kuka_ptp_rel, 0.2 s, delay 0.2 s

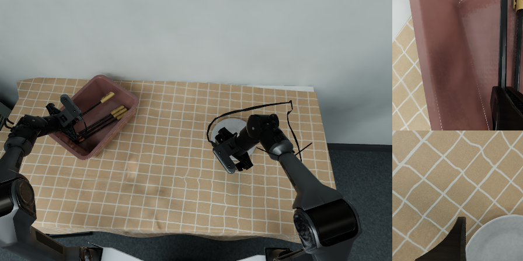R joints 16 103 -75 19 66 -117, 313 -134 114, -5 31 -95, 80 58 14, 79. L joints 23 111 -74 -36 32 101, 465 403 83, 56 -11 -82, -69 -61 -39, 5. Camera 66 -38 874, 41 0 -91, 0 -100 0

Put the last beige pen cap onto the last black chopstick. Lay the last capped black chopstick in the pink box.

R: GRIP(80.0)
L: PTP_REL {A1 -0.02, A2 1.44, A3 0.88, A4 -3.15, A5 -1.86, A6 3.39}
L: GRIP(0.0)
